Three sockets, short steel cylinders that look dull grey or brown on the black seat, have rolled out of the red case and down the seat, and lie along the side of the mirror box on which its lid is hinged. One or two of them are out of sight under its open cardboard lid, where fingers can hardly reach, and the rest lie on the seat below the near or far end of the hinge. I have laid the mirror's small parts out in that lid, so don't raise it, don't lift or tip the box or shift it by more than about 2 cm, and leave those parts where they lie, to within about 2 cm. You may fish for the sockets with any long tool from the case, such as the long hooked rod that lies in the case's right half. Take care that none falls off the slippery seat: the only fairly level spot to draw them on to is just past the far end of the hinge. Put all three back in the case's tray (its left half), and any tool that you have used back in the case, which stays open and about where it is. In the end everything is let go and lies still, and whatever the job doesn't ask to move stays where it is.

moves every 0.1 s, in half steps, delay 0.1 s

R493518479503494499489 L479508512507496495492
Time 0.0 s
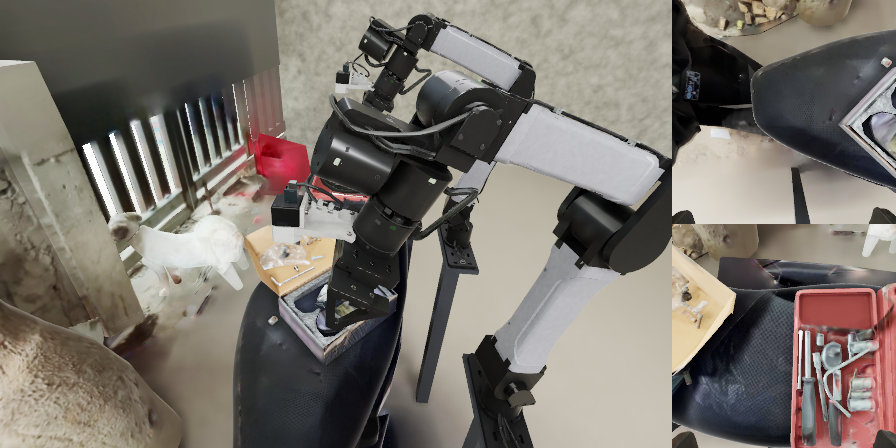C533 R514578472452587504511501599092 L499580335457590505510500599092

R486538455506486501489 L457516524517492488492
R479554438509482500493 L439522534523488485500
R484528459510490507500 L454512531520490490500
R485516468512494512488 L459508538522490491492
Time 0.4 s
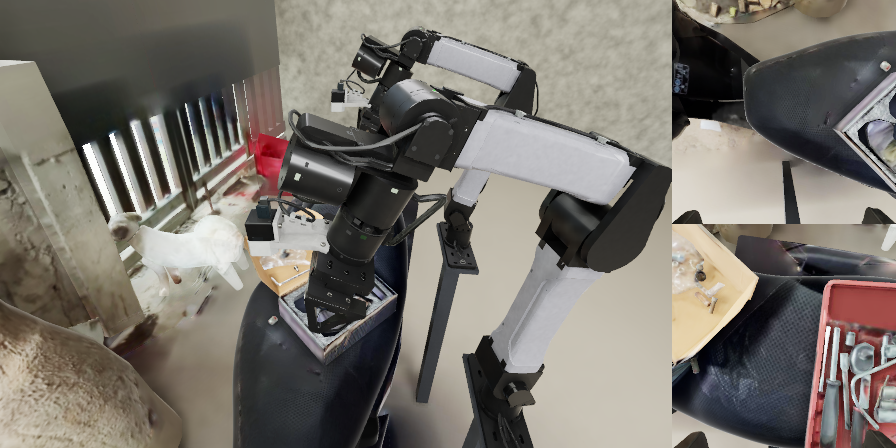C533 R512586465456590499502502600081 L494583336463592507507496600085

R486520464513494515489 L456506543527488491492
R489536446514488513494 L443514552529486485500
R489522463510494512500 L461516543525490486500
R489520468511496514488 L465522545526488484493
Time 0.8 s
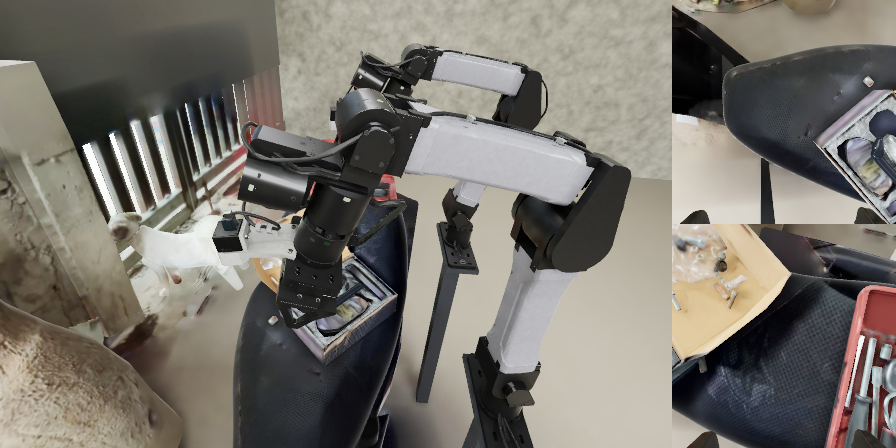C533 R511594454455589498492498600070 L484587340468594514500486599077

R491524464510494516488 L467520549526486484493
R497540447513488515494 L457526557528486480500
R494522466509494513500 L470522548522490482500
R494520471509496518489 L473528547523488480492
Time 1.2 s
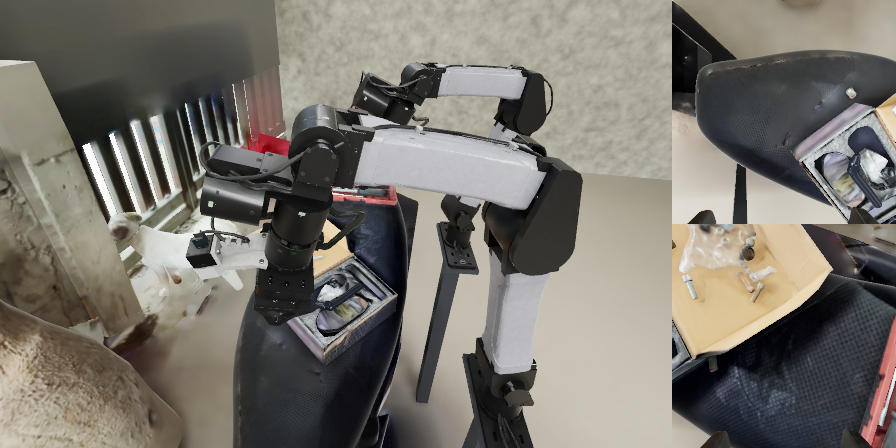C533 R512602446455589498483494598059 L477592345475595520492477597070

R497524465508496520489 L474528549524486478492
R507540450509490518494 L465534558526484475500
R501520467505494516500 L478528549520488478500
R501520471505498518489 L483534552520488477493
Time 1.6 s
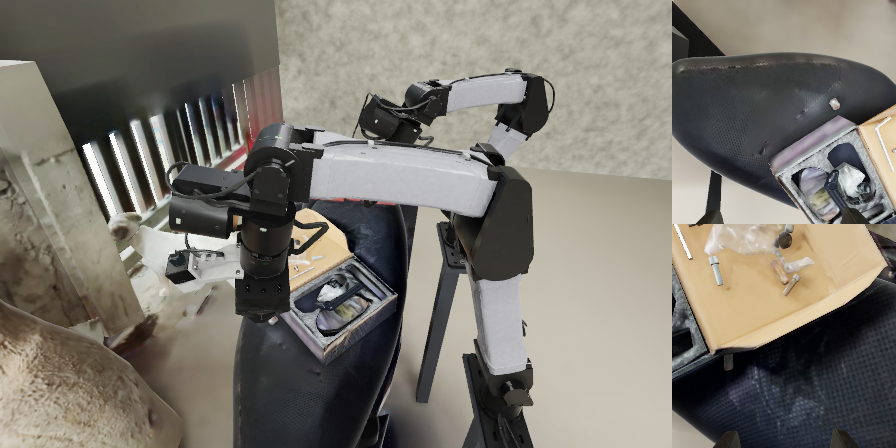C533 R514609438453588497475490596048 L470598350481594526484470594063

R502524468505496522489 L483534554521486475493
R516540454506490521494 L473542560523482471500
R505522471504496520500 L484536550519486474500
R494522479502500519493 L492542552519486471492
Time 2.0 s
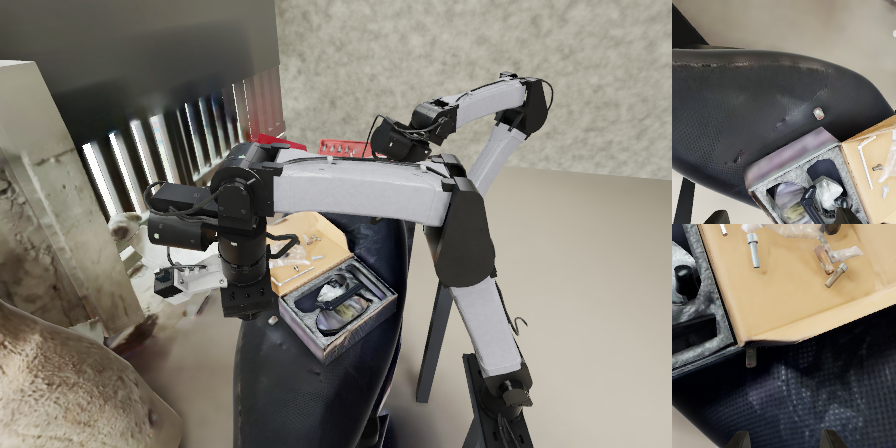C533 R518617431450587495467487593038 L464605356487594532475466591056

R490530480501502521493 L493542555519484469492
R495544473500498518500 L488548561520484468500
R489546477500500518500 L492564567519482461493
R476538481497504519500 L498568568518480458493
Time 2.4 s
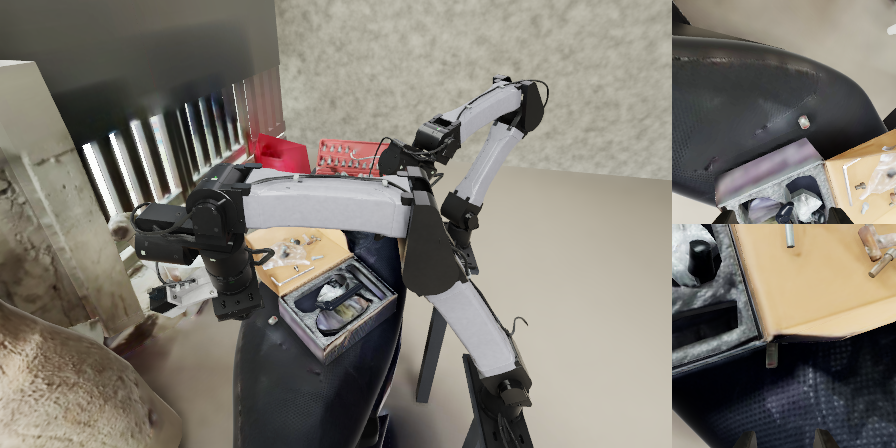C533 R520626427449586494463484592031 L459613362494593537465463586047

R468536484498506517500 L501564565518480460500
R472520489497506514500 L507562563518480460494
R476504495498506513500 L509564564516480459494
R481490497498506513500 L509564563515482461500
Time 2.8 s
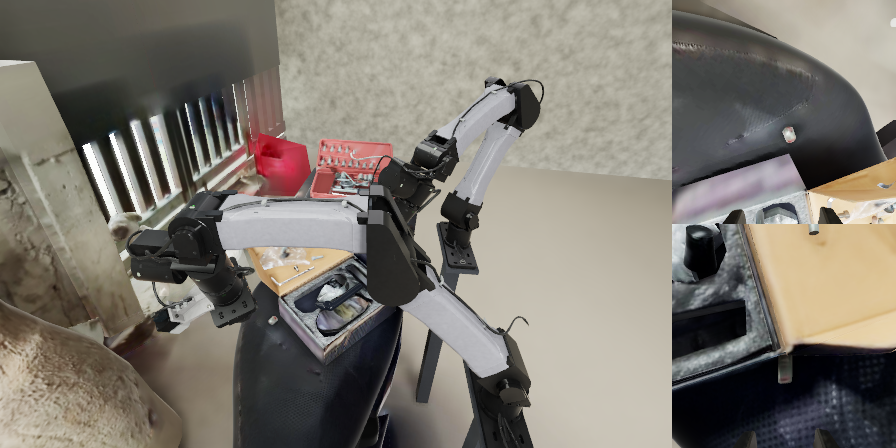C533 R518633425446584494463484592031 L455624370504591542453464581038

R487490500499506511500 L515546552511486468500
R490494502501504507500 L520540545509490473500
R492494503502504505500 L516530539508492479500
R493496505502504505500 L515532538508494484500
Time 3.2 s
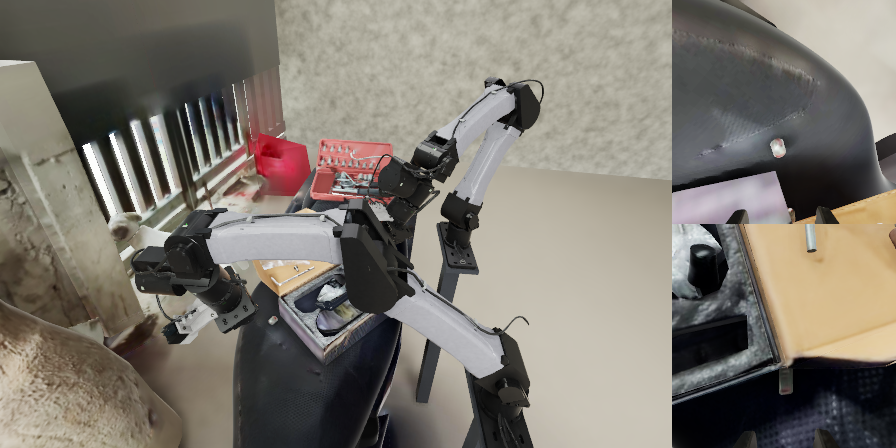C533 R517632424444583493464484592031 L455633376511589545444468577036

R493496505502504505500 L511540537508496484500
R493496505502504505500 L513540533506496483500
R493496505502504505500 L512538530505496485500
R493496505502504505500 L514532527505498485500
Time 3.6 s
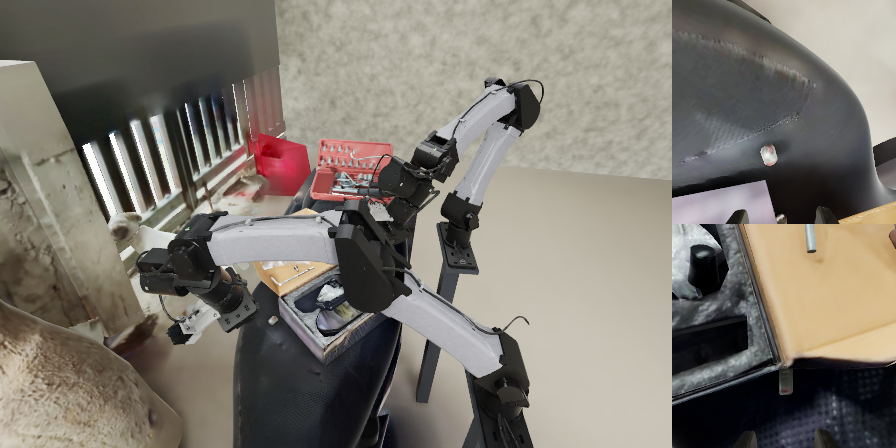C533 R517632424444583493464484592031 L455636379512588546442468575036

R496496505502504505500 L514528527506498487500
R497498505 L516530526507498486500
L516532526505498485500
L518528522505498485500
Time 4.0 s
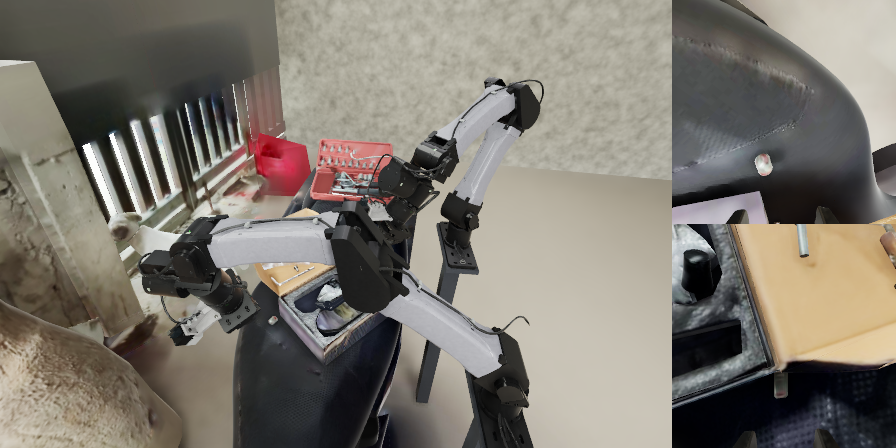C533 R516632424443582494466483592031 L454638381512588546441468575036

L519524520504500487500
L518518518506500487500
L519516516504500487500
L520516514504500487500
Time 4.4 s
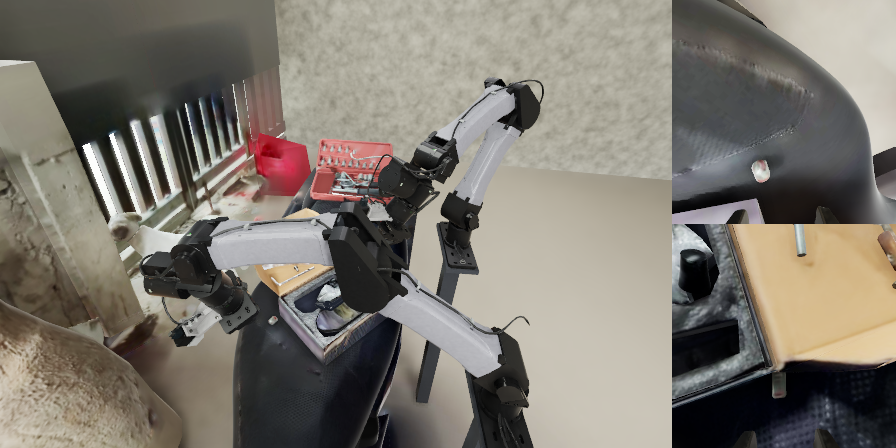C533 R516632425443582494466483592031 L454640381512588547441469574036

R499496497 L520516514504500487500
R499496497 L520516514504500487500
R499496497 L520516514504500487500
L520516514504500487500
L518514513504500487500
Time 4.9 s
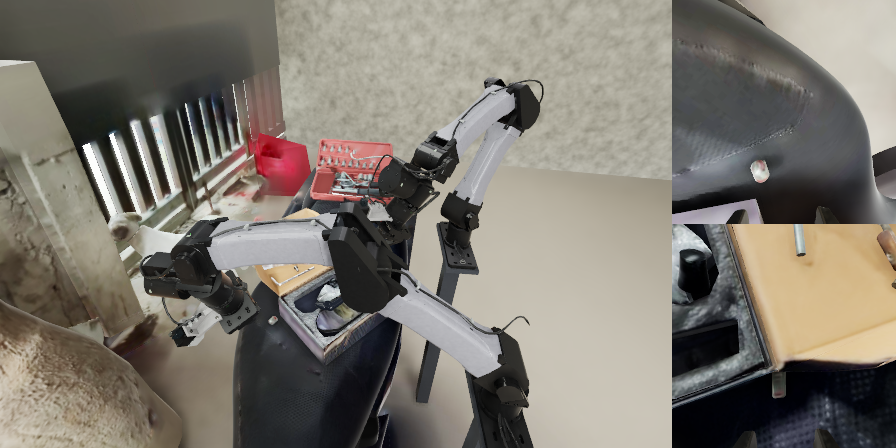C533 R516632425443582495466482593031 L454640382512587547441468574036

L518508509503500490500
L513502504502500492500
L511494501
L509494500
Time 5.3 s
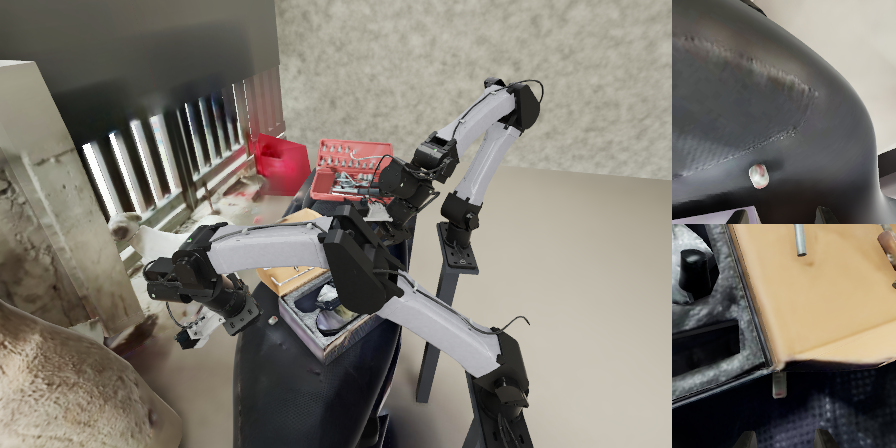C533 R516632425442582495466483593031 L455642383515586548440469574036

L510494498
L510494498
L510494498
L510494498
L510494498
L510494498
L507494499
L504494500
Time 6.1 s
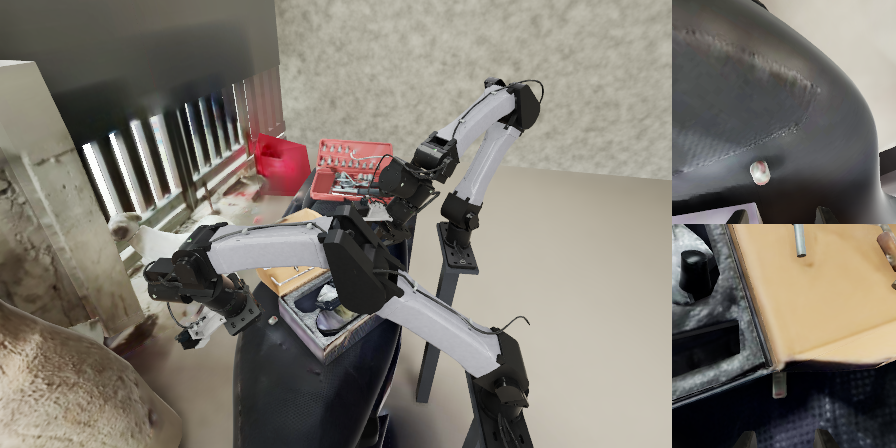C533 R516632425442582494466483593031 L456642383517586549439470574036

L503496499
L500496500
L500496500
L500496500
R488518501500502500500 L498492504511502501505
R479534501 L496490505521504503505
